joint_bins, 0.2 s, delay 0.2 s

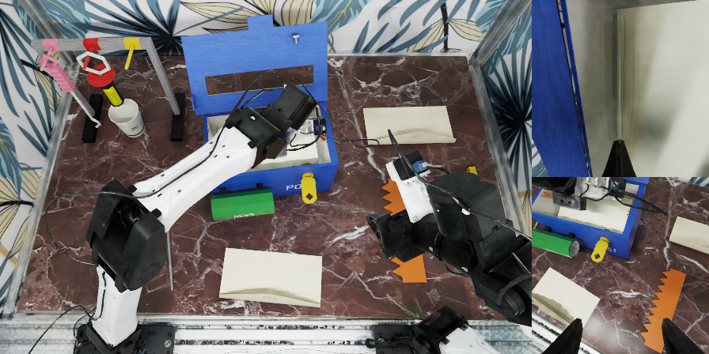R joints 32 49 64 -65 3 7, 198 -192 269, 56 31 -77, 42 -91 -6, 74. L joints -43 121 105 -45 -28 46, 431 14 148, 62 6 -78, -78 -11 -62, 1. Camera 3 1 867, 40 2 -92, 0 -100 -2

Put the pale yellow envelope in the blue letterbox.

128 128 128 128 128 128 198 128 127 124 131 129 128 0
